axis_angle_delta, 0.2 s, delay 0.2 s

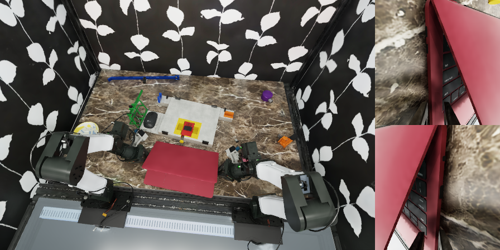R 155 -143 23, 6 72 -69, -8 -68 -72, 16. L 190 167 23, 5 -71 -70, -8 -70 71, 17. Camera -175 -28 909, 54 4 -84, 9 -100 2

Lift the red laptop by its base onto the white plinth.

right position: 0.1 -0.2 -0.2; rotation: -0.78 -0.14 -0.61 1.2; gripper: 1.6
left position: 0.2 0.1 -0.3; rotation: 0.92 -0.15 0.37 0.7; gripper: 1.6
